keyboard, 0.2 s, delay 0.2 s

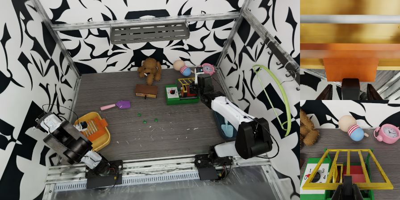R 252 730 605, -6 54 84, 100 0 8, 12. L -462 859 306, 0 100 -1, 58 0 -82, 44. Camera 940, -2 83 56, 100 2 0

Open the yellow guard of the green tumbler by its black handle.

R> a1 r14 w19 k2 x2 L> x1
